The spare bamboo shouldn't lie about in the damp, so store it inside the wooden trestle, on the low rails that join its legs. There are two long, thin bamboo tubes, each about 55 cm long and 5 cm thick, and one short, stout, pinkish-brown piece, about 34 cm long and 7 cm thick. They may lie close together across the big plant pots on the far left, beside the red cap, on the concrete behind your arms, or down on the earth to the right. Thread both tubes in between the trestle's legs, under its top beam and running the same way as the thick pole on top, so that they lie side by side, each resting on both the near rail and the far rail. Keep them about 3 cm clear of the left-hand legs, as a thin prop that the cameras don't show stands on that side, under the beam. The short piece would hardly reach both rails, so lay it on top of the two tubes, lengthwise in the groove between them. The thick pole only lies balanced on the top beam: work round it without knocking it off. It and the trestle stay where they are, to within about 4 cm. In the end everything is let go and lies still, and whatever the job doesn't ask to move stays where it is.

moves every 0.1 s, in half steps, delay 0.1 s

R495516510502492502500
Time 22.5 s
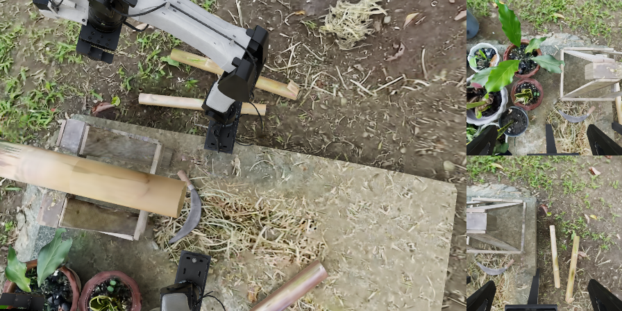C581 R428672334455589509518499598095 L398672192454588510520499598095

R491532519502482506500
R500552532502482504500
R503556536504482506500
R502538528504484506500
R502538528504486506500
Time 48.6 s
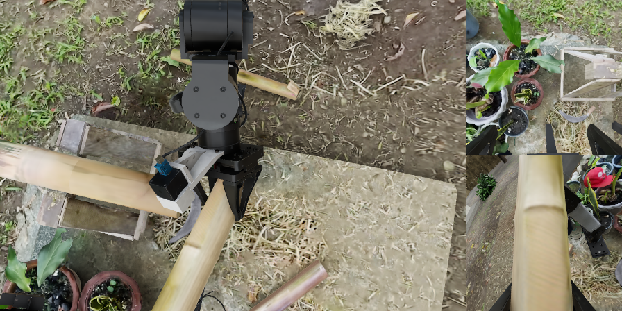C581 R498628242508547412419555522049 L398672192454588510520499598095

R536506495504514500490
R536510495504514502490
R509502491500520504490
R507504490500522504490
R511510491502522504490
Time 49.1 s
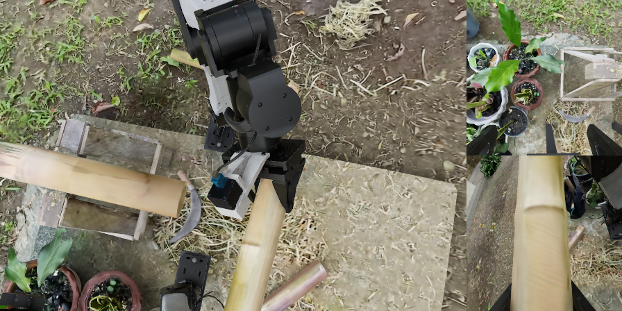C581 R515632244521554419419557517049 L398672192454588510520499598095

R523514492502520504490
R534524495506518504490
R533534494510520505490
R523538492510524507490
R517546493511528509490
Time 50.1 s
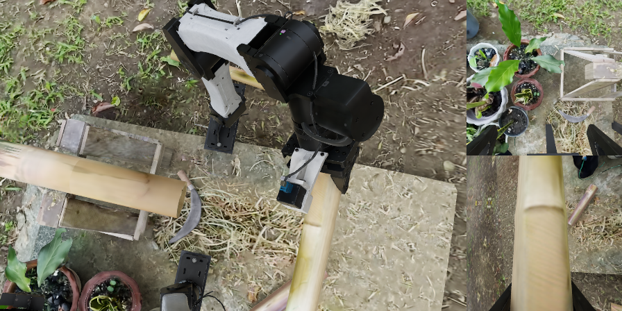C581 R541647253534570437424560526049 L398672192454588510520499598095

R504548496507526515490
R504552498509526517490
R506558504511526517490
R513570511515524517490
R504562504511522519490
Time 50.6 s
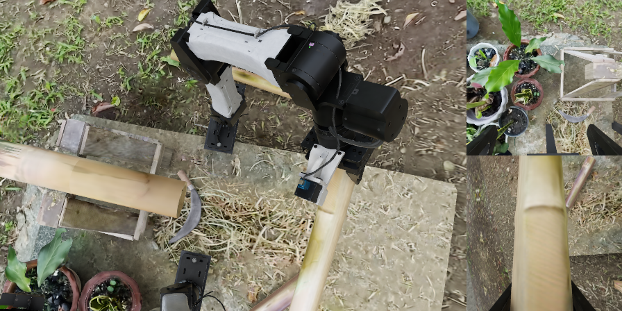C581 R550656259534578448427557537049 L398672192454588510520499598095

R502566504513524519490
R504566506513524519490
R509576513514524521490
R502562504508522523490
R502564504508522523490
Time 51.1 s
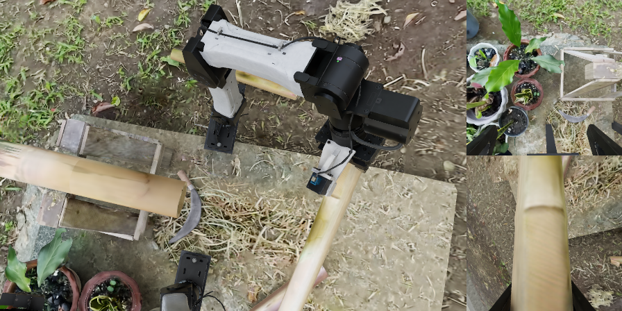C581 R558668266533587463428549550049 L398672192454588510520499598095

R500566504510522523490
R498572506510522525490
R497584512516522529490
R495588516518522531490
R487588515520522534490
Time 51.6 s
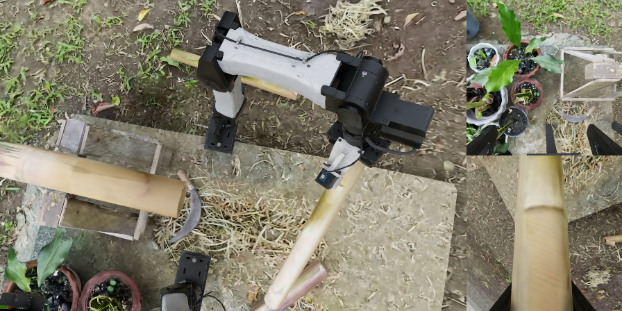C581 R565678272531592477431538561049 L398672192454588510520499598095

R479588512519524536490
R467582506517524537490
R460580503515522539490
R450576498513522541490
R444574496511520543490
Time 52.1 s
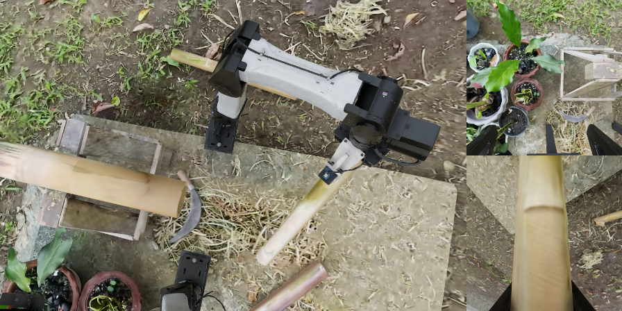C581 R570690277526597495434522572049 L398672192454588510520499598095

R435572489509522545490
R427572485508522549490
R419574482510522551490
R413578480510522553490
R402586475512524555490
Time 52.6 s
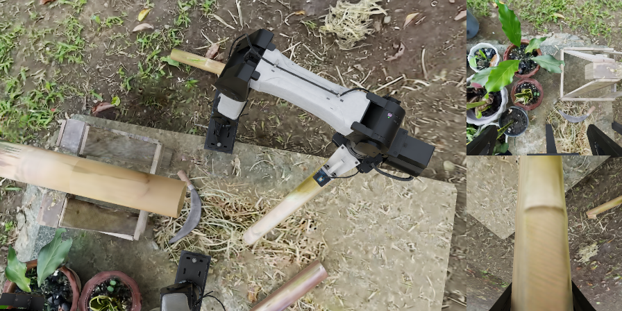C581 R569699277520598505439509579049 L398672192454588510520499598095

R392592470512526557490
R382592467512526561490
R376588467509524563490
R372582470507522565490
R367578476507522565490
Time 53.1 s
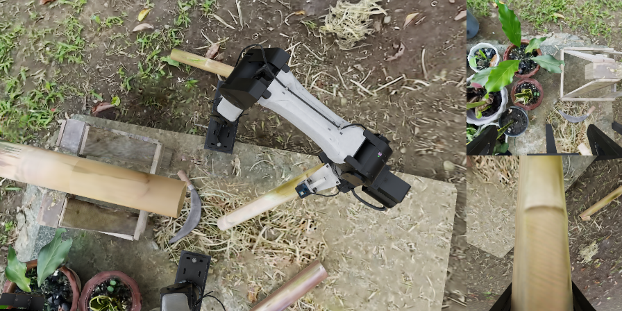C581 R561712269511599512451495587049 L398672192454588510520499598095

R361574480507520567490
R359570484509518567490
R374550497507512563490
R379542509510510561490
R380536517512508559490
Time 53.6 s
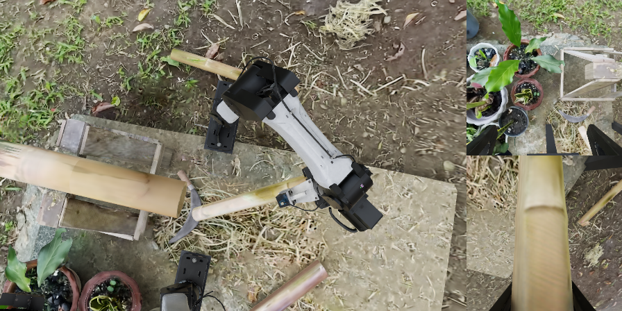C581 R552723262503599516464487592049 L398672192454588510520499598095

R378536521514508561490
R376534525516508561490
R380528529516506561490
R385524532516504559490
R387520532516502559490
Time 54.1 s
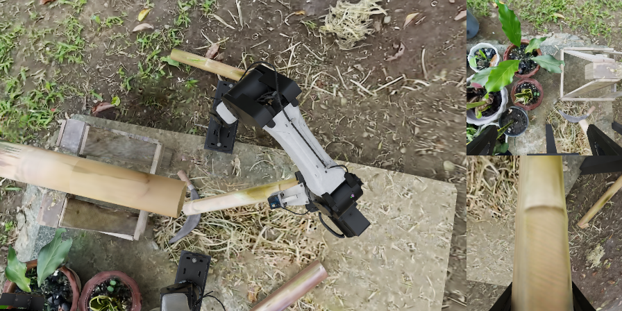C581 R548727260501598518469483593049 L398672192454588510520499598095

R387520532516502559490
R385520536518502559490
R385518536518502559490
R389514538516500557490
R395508540516498557490
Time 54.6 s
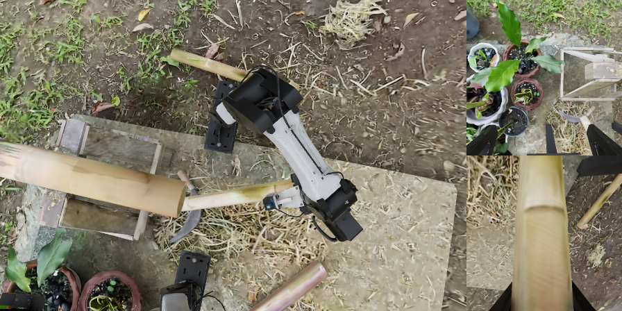C581 R545730259499598520472480594049 L398672192454588510520499598095

R399504541514498555490
R401502541514498555490
R401504541514498555490
R401502541516498555490
R403500539514498553490
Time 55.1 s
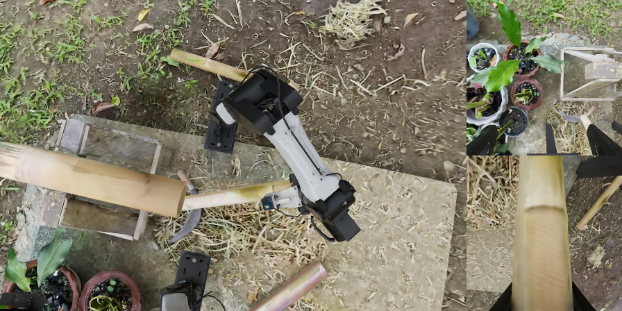C581 R544731259497598521473479594049 L398672192454588510520499598095

R411494536514498549490
R421488534511498543490
R434484529509496537490
R444484526510496529490
R456484525510496523490
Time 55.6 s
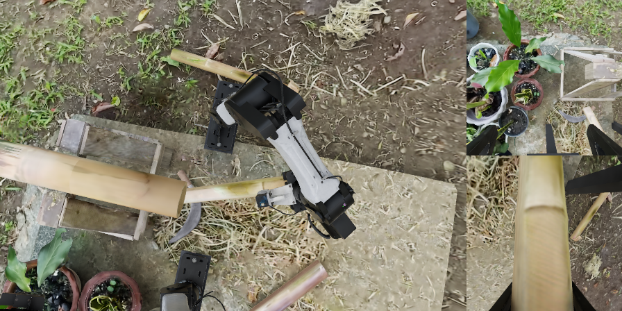C581 R537733261485596523477474594049 L398672192454588510520499598095

R466486522509498519490
R476490520509498513490
R485492515507498509490
R491494509506500504490
R498498506
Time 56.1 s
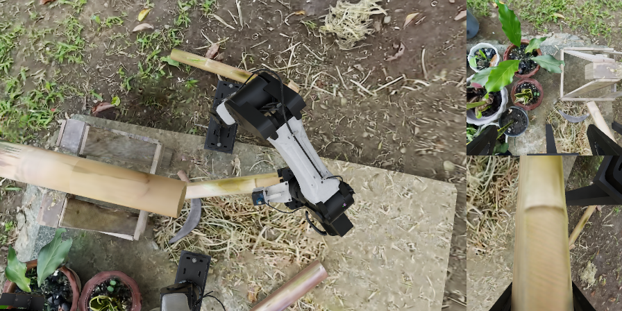C581 R532731263476594525478470593049 L398672192454588510520499598095

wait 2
R504500498
R504500498
R504500498
R504498498
R504498498
R504498498
R493510485494502500490
R484522473490502503490
R466536467487504507490
R450548466487506513490
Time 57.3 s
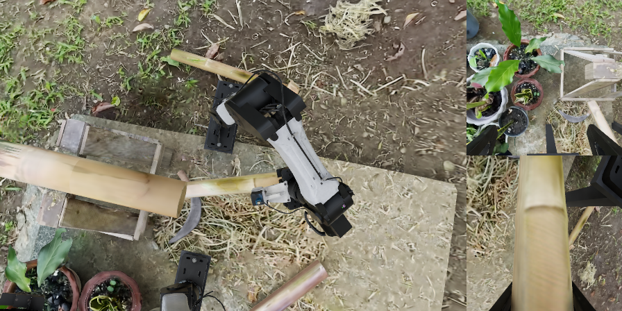C581 R531732263475593526479469593049 L398672192454588510520499598095

R434558471491508517490
R428560473491510519490
R442548476491506515490
R442548476489506517490
R438550475489506517490
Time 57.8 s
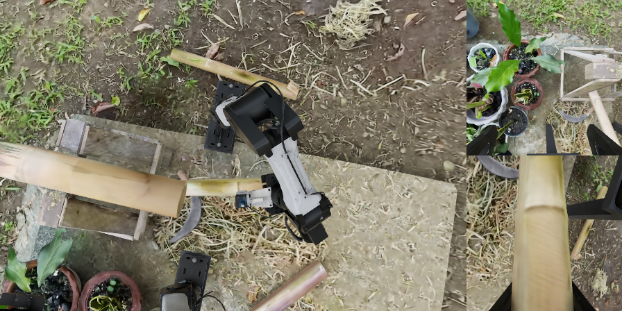C581 R520741260469591526489469595049 L398672192454588510520499598095

R428556477489508519490
R423556480488508521490
R425552478486506523490
R430548477484504523490
R430548475484504523490
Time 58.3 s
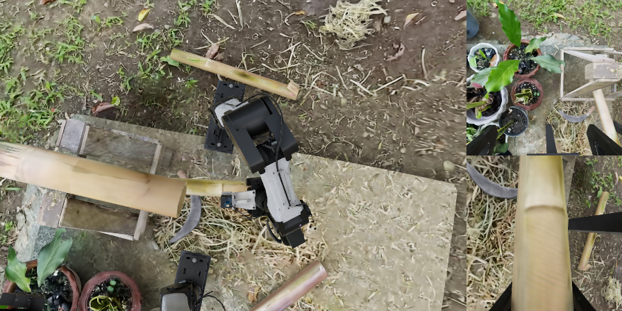C581 R508750258462589527499471596049 L398672192454588510520499598095

R428546477484504523490
R425544478482502525490
R425542480482502525490
R427540481482500525490
R427538479482498525490
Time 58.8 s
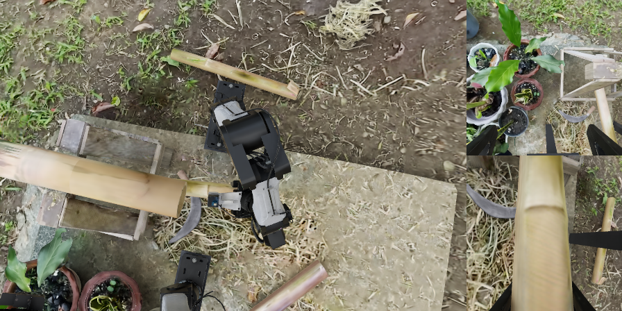C581 R498758256456586525507475597049 L398672192454588510520499598095

R427536479482496525490
R427534479482496525490
R425530478482494527490
R423528478480494527490
R422526476480494527490
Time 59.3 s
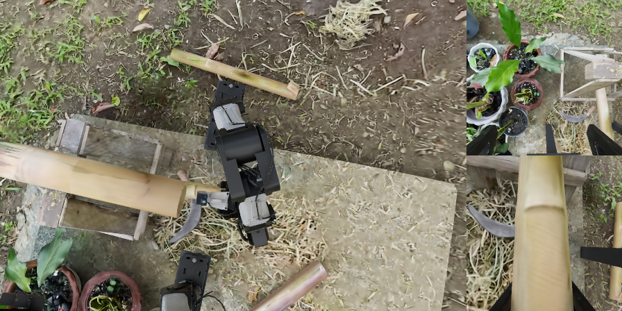C581 R486766255448583522513483598049 L398672192454588510520499598095

R420524474478494526490
R418524470478494526490
R416522468476492528490
R414520466476492528490
R414518466476492528490
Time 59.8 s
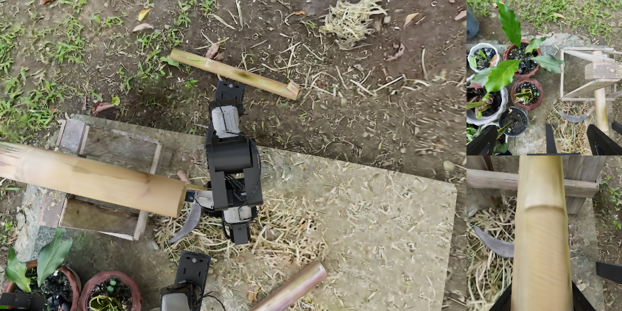C581 R474772254443580517518491598049 L398672192454588510520499598095

R416516464476494528490
R419514462476494526490
R425514460476494524490
R429512463478494524490
R444502466480492523490
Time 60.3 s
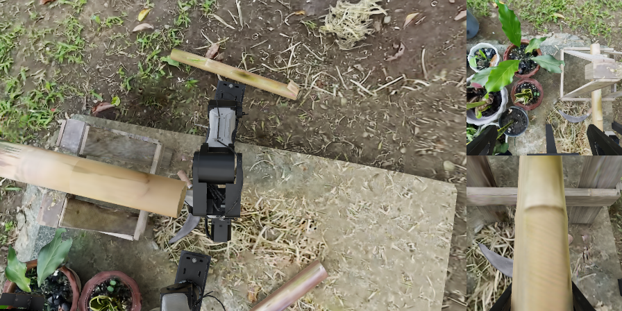C581 R463779253440579513521500598049 L398672192454588510520499598095

R450500466482494523490
R452500468482494521490
R454498471484496521490
R454496471484496521490
R458492471484496521490
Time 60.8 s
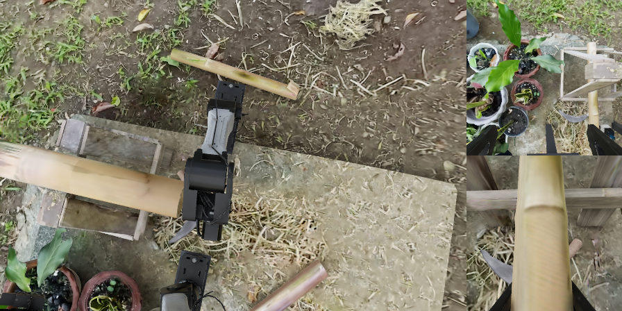C581 R459784252440579510521504598049 L398672192454588510520499598095

R460492469486496521490
R460492475486498521490
R462492477488498521490
R461488479488500521490
R461486479488500521490
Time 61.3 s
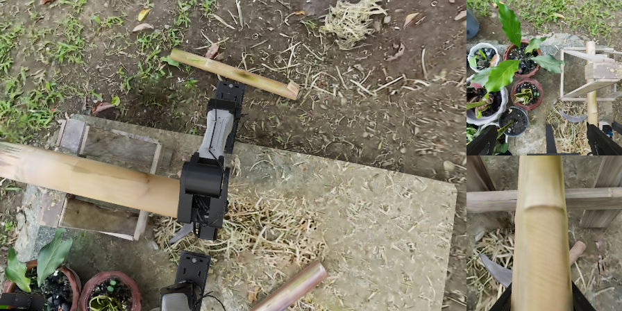C581 R457786251440579510522504598049 L398672192454588510520499598095

R462486477488500521490
R464484475488498521490
R468484476488498521490
R470480476488496521490
R470480476488496521490
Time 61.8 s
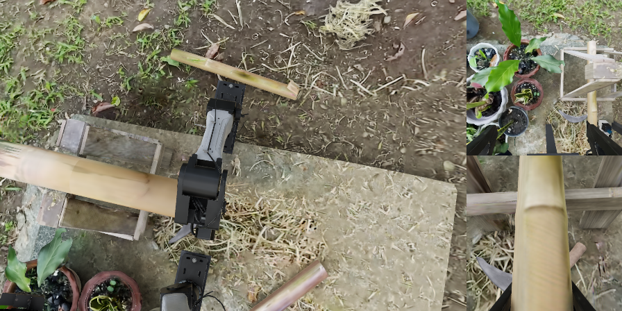C581 R455787252440579511523504597049 L398672192454588510520499598095

R470480476488496521490
R470480478488496521490
R471480480489498519490
R477482484491498517490
R483486489493500514490
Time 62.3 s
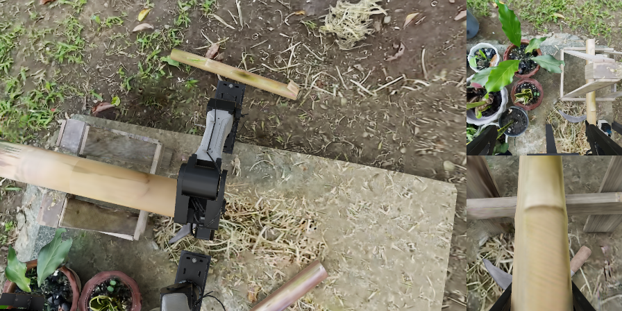C581 R454787250437578508521507597049 L398672192454588510520499598095

R489488489493500510490
R493492491496500506490
R498496496
hold
hold
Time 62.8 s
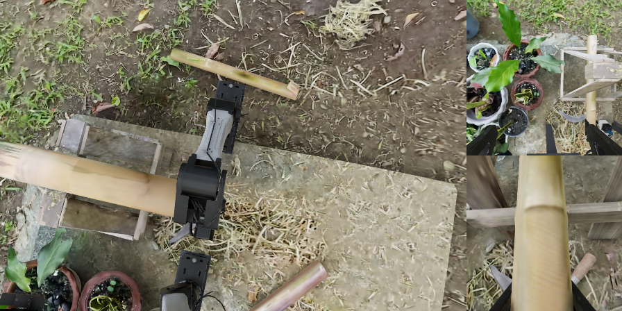C581 R451785249433574506521511597049 L398672192454588510520499598095

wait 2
R500504496498502498490
R498508494496502496490
R497512492494502494490
R495516490493502491490
R497520490493502489490
R501524488493500487490
R503528488495500486490
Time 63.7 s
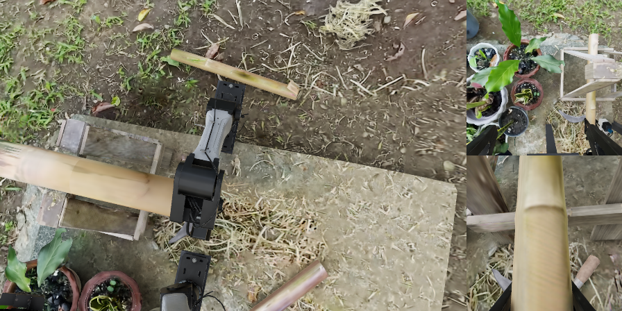C581 R449785249432573506523513597049 L398672192454588510520499598095

R505530484493500483490
R507532484493498483490
R511534485493498485490
R513530485495498488490
R513530485495498488490
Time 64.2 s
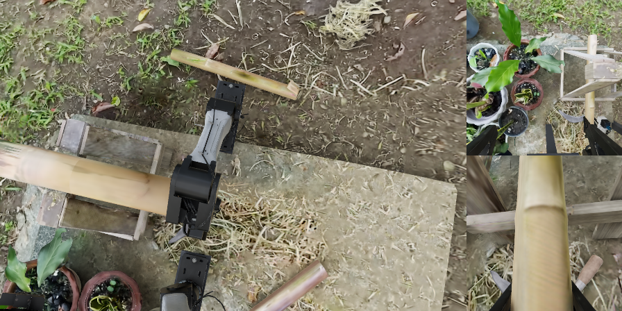C581 R448787249434575506524514596049 L398672192454588510520499598095

R511528485495498488490
R511524485495498490490
R511522487495498490490
R511518489495498490490
R511516487495498490490
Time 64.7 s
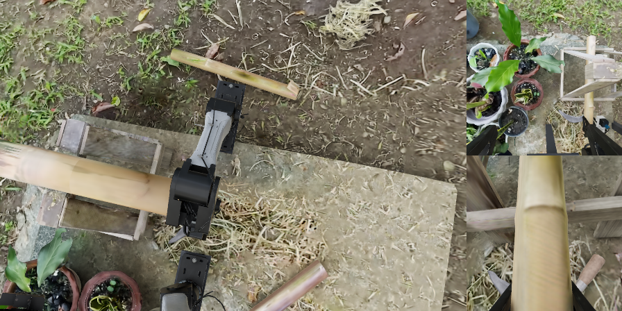C581 R449790249434575506524514596049 L398672192454588510520499598095

R511516489497498490490
R511516489497498490490
R511514491497498490490
R508510495499498492490
R504506496
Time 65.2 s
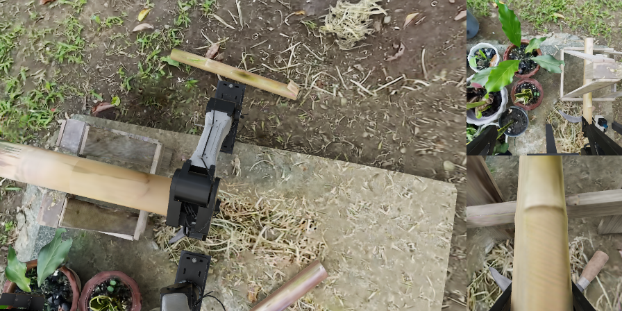C581 R450791248437577504524514596049 L398672192454588510520499598095

hold
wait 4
R502504500
R502506500
R502506500500500498514
R502504500500500498511
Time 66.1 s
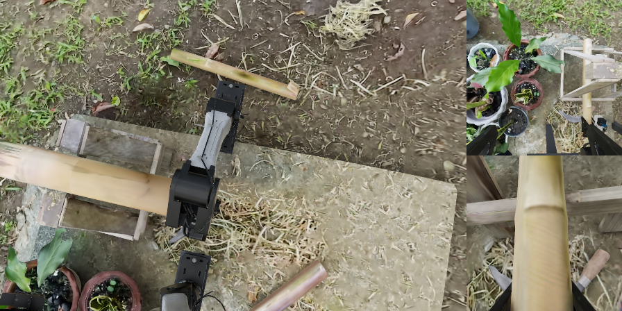C581 R450792247437578504524514596049 L398672192454588510520499598095

R502504500498500498510
R506506502
R508508505
R510508507
R513496517502504494500
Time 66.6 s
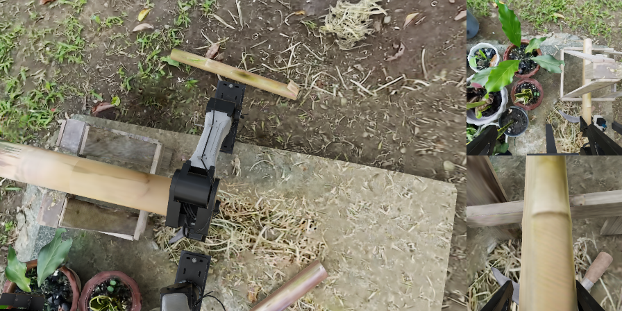C581 R449791246436577504523515596060 L398672192454588510520499598095

R514482527506506494500
R518466527506506494500
R521448520502506496500
R533442512500508496500
R545442511502508496500
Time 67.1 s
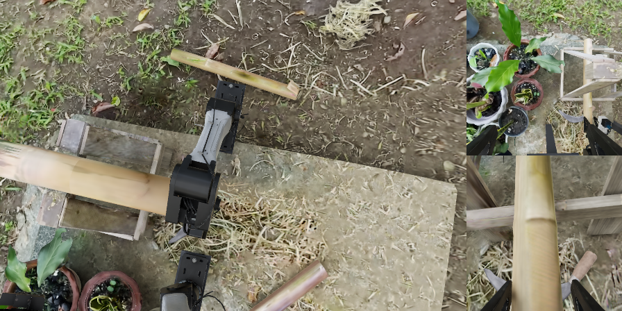C581 R450787251437577508526511596060 L398672192454588510520499598095

R568448509503504492500
R581452514505500490500
R569464517507502490500
R575468520509498489500
R579470518509496487500
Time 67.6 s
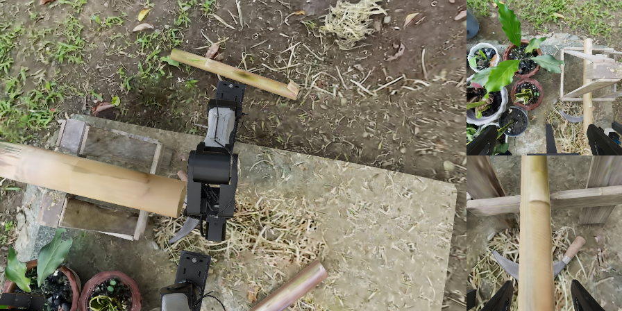C581 R461779251438578508525510596060 L398672192454588510520499598095

R587466512509494487500
R592460509509490487500
R589456511511490487500
R587454512513490487500
R593434517515486487500
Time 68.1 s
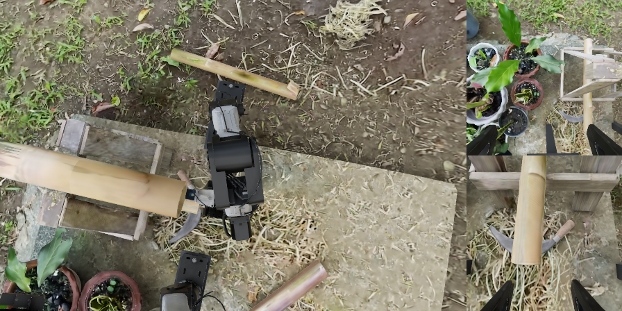C581 R477773251442581506515504599060 L398672192454588510520499598095

R599416523517482485500
R592392533519478485500
R579376540521478486500
R558368552523480486500
R546364562525480486500
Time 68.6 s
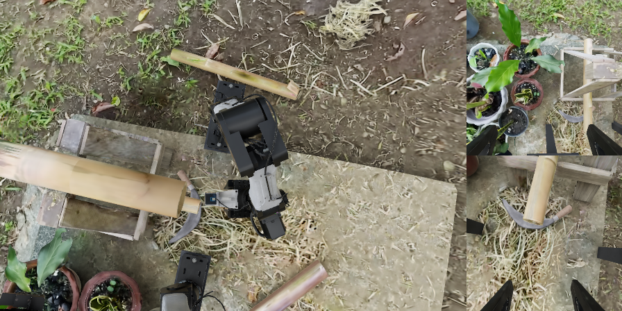C581 R493759251447585500500500600060 L398672192454588510520499598095

R529362572525480484500
R518362580525480484500
R500366586523480482500
R489372589524478480500
R473386592524476476500
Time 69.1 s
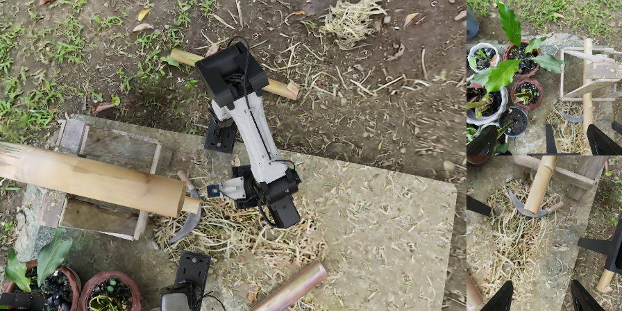C581 R500731258458591497486497599060 L398672192454588510520499598095

R463398592522476474500
R451420589520478471500
R450438585516476469500
R463458569514476473500
R463472563510478475500
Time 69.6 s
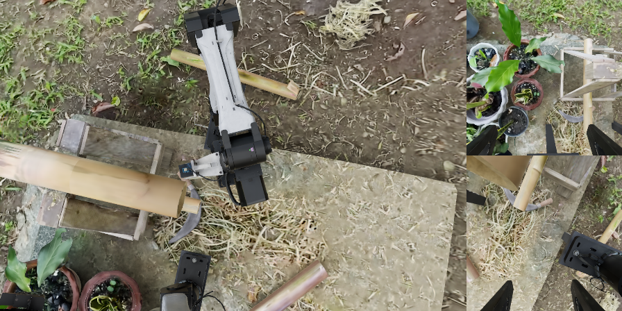C581 R489714271473596498479496598060 L398672192454588510520499598095

R458482557504480474500
R471488542502484478500
R471496536497482482500
R470508530495482484500
R451518540495492486500
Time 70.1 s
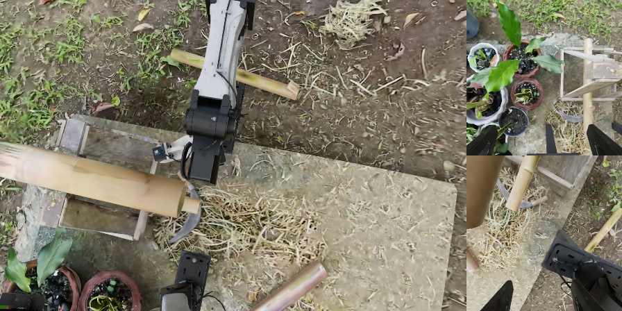C581 R480710279482598496476499597060 L398672192454588510520499598095

R449522542493490487500
R472514520493482491500
R474516520490480493500
R472520524490482493500
R472520526490492495500
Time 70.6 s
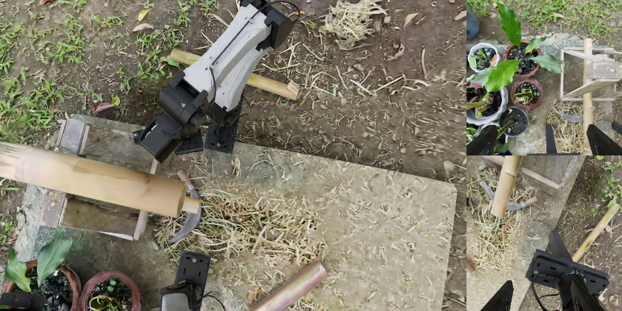C581 R470714288488599499481499598060 L398672192454588510520499598095

R474524528490488495500
R472528530490488497500
R472528532490492497500
R479530537492498495500
R485530539492502495500
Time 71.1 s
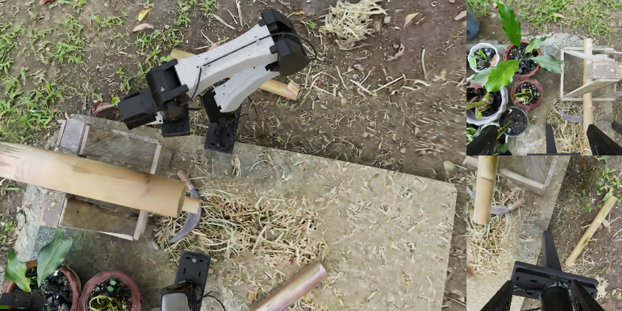C581 R462720300493600501489499599060 L398672192454588510520499598095

R489530541494508496500
R492524527494504498500
R495518518492502497500
R495516516492502499500
R497516514492502499500
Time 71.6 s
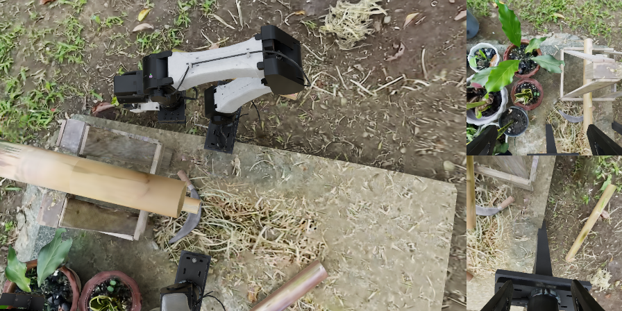C581 R461726310499600502498498600060 L398672192454588510520499598094

R499514508492500499500
R498510504492500501500
R498508502492500501500
R498508502492500501500
R500508502492500501500
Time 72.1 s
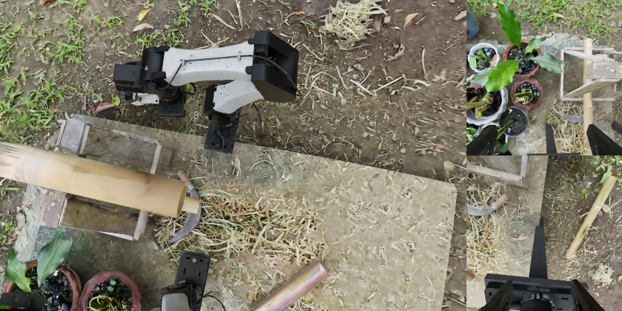C581 R461729314503600501502499600060 L398672192454588510520499598094

R500508502492500501500
R498504496492500501500
R499502490492498503500
R499500488492498503500
R499498486492498503500
